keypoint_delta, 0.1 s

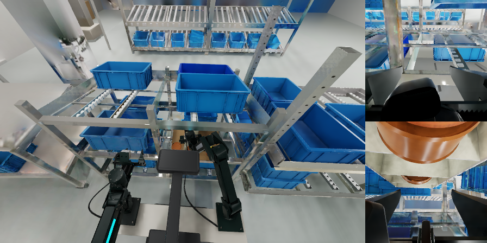R 58 894 611, -6 57 82, -100 2 -9, 83. L -267 692 371, 8 9 99, -100 1 8, 84. Camera 951, 0 76 65, 100 0 0

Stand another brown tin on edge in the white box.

R500495491471507508469513469
